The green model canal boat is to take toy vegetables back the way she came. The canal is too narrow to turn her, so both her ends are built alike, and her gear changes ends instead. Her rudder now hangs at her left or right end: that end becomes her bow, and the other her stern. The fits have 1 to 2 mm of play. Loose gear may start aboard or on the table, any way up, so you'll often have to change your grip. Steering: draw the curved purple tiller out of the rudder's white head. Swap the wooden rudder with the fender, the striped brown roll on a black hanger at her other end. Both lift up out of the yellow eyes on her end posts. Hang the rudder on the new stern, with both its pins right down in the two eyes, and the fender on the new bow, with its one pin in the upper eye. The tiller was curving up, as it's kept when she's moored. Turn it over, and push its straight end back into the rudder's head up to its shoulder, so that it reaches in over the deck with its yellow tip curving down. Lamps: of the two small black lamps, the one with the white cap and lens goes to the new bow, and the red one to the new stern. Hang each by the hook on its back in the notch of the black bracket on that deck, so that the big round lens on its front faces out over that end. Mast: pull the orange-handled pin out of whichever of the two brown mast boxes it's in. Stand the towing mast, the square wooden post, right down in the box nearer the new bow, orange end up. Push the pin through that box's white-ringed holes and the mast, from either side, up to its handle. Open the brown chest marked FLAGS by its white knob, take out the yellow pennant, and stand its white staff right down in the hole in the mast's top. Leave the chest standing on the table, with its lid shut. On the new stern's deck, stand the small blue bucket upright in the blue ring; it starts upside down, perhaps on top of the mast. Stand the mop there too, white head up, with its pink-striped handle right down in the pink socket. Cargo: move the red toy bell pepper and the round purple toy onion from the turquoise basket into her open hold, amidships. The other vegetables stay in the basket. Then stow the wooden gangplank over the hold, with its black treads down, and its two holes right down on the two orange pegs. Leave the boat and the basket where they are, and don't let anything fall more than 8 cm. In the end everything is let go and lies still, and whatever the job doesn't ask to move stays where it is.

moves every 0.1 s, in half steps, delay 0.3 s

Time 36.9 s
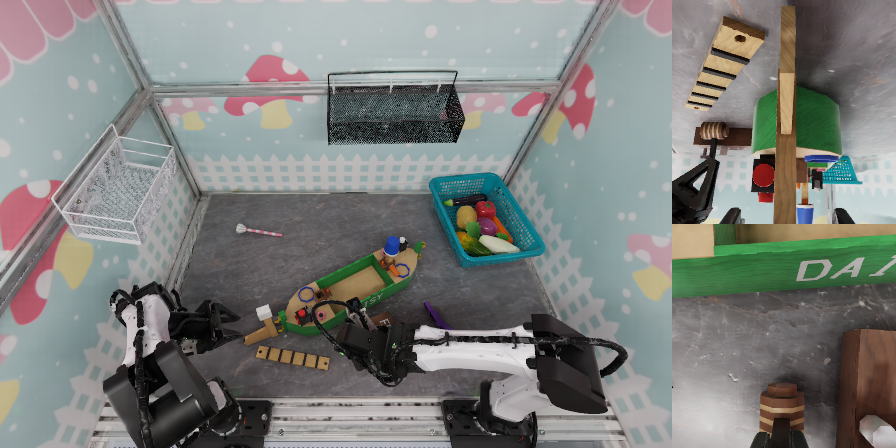C551 R516705320481587545590498543009 L441694326566570526463501593040

hold
R501500498498500499516 L516516505
R501500498498500499516 L528532511
R500500500498500499513 L546552518503500499500
L550560526506496499500
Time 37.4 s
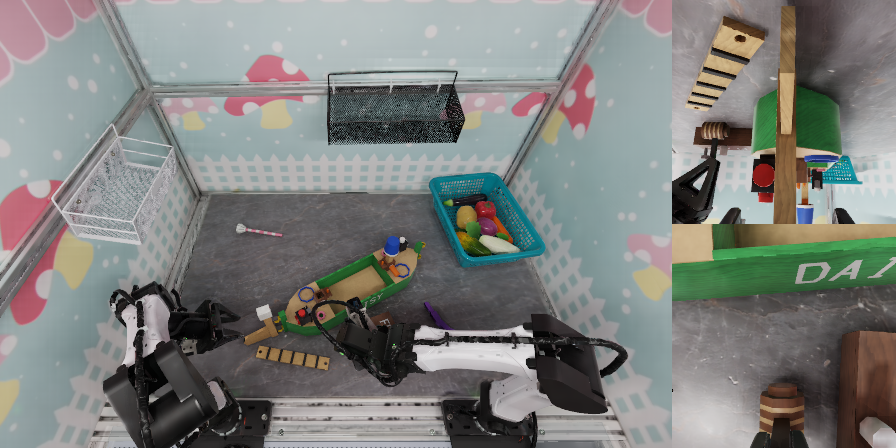C551 R516705320481587546591498542010 L441694326566570526463501593040

L546556535508492498500
L539550542509490497500
R503486492 L529538543509488497500
R505472484 L524528540509488497500
